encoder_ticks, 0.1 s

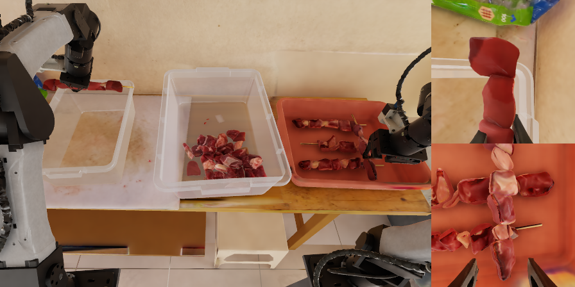R joints -31 82 53 -48 -5 -17, 249 -442 80, 24 -4 -97, -23 -97 -2, 54. L joints -2 135 129 -70 -30 -91, 512 377 134, 24 49 -84, 96 -1 27, 22. Camera -59 11 570, 61 -5 -79, -7 -100 2
1697,2980,2649,1504,1988,1856,54,2026,3579,3518,1251,1706,1007,22

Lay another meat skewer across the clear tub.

1690,2964,2577,1594,1981,1832,53,2027,3569,3486,1301,1709,1014,0
